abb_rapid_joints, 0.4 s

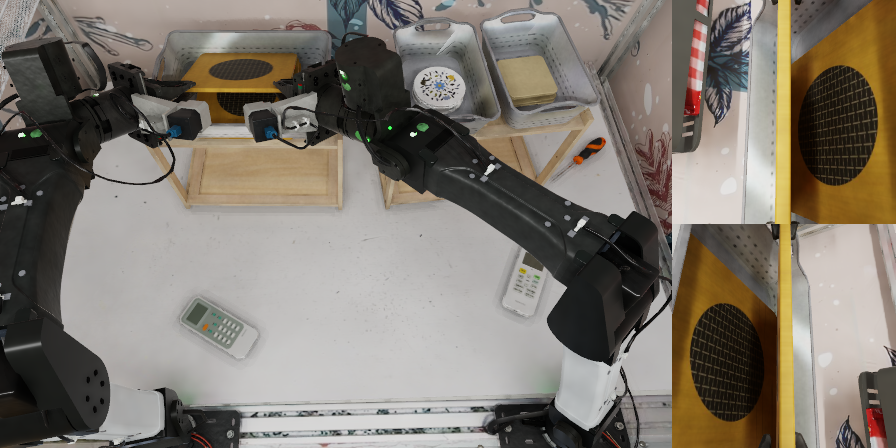R joints 42 115 105 -8 -7 -73, 444 119 297, 62 72 -30, 44 -1 90, 9. L joints 10 90 81 -23 49 97, 443 255 300, 68 -64 -36, -45 1 -89, 6. Camera -23 50 808, 44 -1 -90, -2 -100 0
T_ROB_R: MoveAbsJ [42.3,115.1,105.2,-7.6,-6.5,-73.0], vmax, fine, tool0;
T_ROB_R: g_MoveTo 9.0;
T_ROB_L: MoveAbsJ [9.9,89.9,80.8,-23.0,48.7,97.4], vmax, fine, tool0;
T_ROB_L: g_MoveTo 5.8;

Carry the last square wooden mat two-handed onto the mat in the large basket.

T_ROB_R: MoveAbsJ [42.0,114.0,103.5,-6.5,-7.3,-73.3], vmax, fine, tool0;
T_ROB_R: g_MoveTo 20.8;
T_ROB_L: MoveAbsJ [9.4,89.0,79.2,-21.2,48.3,96.8], vmax, fine, tool0;
T_ROB_L: g_MoveTo 0.0;
